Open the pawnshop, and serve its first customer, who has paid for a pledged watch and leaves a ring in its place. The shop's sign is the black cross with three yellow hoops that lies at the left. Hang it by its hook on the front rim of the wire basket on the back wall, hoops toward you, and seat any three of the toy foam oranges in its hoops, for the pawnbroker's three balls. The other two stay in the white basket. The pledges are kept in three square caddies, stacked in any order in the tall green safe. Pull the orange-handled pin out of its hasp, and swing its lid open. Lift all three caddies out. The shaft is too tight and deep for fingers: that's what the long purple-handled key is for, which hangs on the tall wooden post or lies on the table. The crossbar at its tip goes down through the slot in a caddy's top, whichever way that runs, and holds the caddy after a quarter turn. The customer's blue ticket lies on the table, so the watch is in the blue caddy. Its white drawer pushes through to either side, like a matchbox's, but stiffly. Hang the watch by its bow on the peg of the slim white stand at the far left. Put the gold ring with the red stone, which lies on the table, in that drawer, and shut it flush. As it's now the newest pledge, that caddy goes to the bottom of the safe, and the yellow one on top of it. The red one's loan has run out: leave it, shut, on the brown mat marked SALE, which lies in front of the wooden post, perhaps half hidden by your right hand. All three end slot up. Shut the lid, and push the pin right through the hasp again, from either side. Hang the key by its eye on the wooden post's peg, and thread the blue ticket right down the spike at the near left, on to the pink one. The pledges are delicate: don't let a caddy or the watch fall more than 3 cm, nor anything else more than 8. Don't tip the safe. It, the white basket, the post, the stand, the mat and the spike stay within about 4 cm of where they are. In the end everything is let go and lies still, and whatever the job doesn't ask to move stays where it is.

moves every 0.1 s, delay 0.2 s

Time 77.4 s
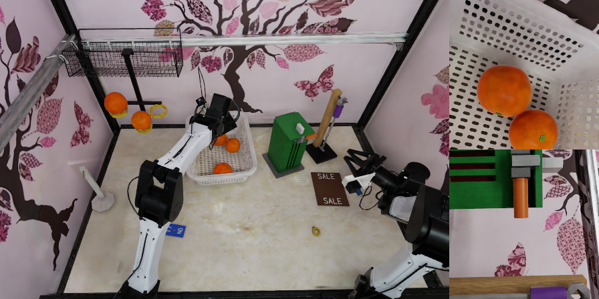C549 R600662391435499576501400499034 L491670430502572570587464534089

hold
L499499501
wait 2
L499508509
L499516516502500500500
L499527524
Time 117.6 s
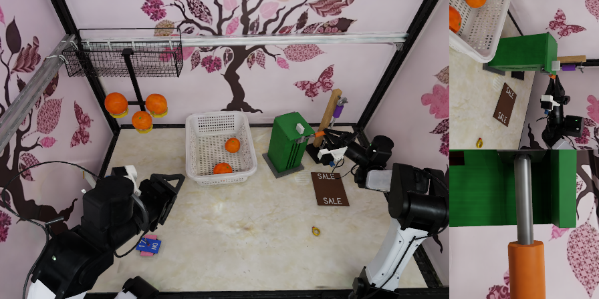C549 R590663417436498576502400499015 L472623335547542578539411524059

R526508478491504502490
R527509483487509503490
R531512486483513504490
R535516488481515504490
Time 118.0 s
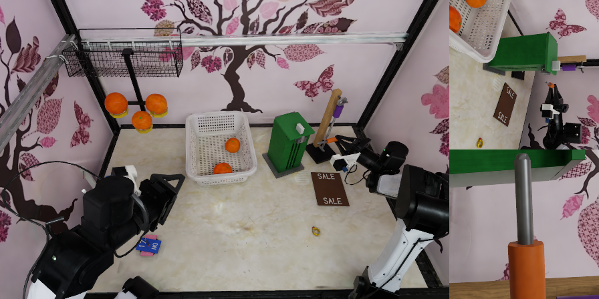C549 R600667412439503579505400507015 L472623335547542578539411524059

R534522487479516504490
R533526484477516505490
R531527480477516504490
R530528477477516504490
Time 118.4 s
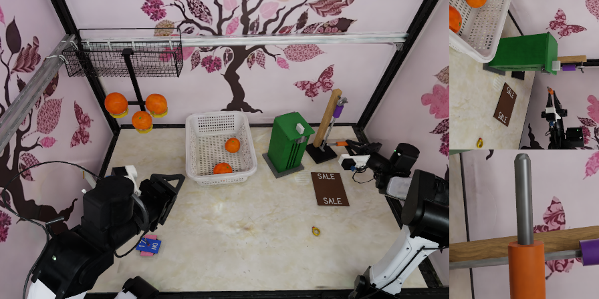C549 R610672410451516586512404524015 L472623335547542578539411524059

R528529472476515504490
R526530468476515504490
R523530464475514504490
R520529460475514504490
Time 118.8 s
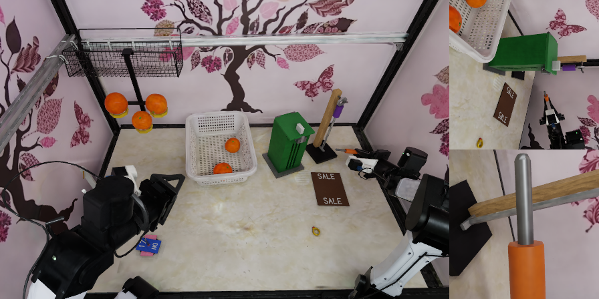C549 R620680405464533587521412542015 L472623335547542578539411524059

R517528456474513504490
R514528453474512504490
R511527449474511505490
R507527447474510505490
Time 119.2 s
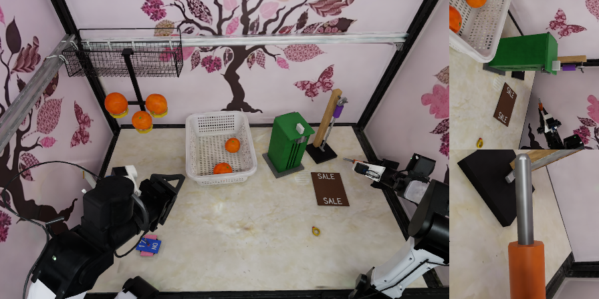C549 R627688396474552582532425558015 L472623335547542578539411524059

R502519458480507504490
R498518456480506504490
R497517452479506505490
R497513457483505504490
